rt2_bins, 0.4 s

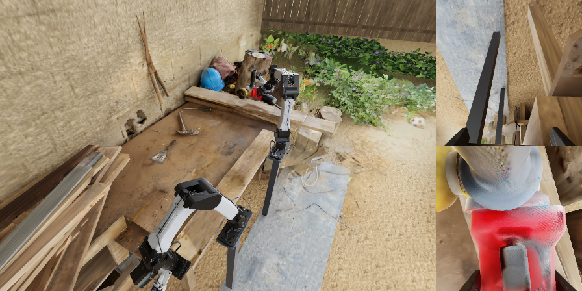R 285 -616 209, 56 -14 -82, -28 -96 -3, 62. L 117 571 5, -4 -34 -94, 100 -2 -4, 74. Camera -208 813 929, 40 -66 -63, -86 -51 0

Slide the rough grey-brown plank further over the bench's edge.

0 128 128 128 127 128 128 196 128 128 128 128 129 128 56
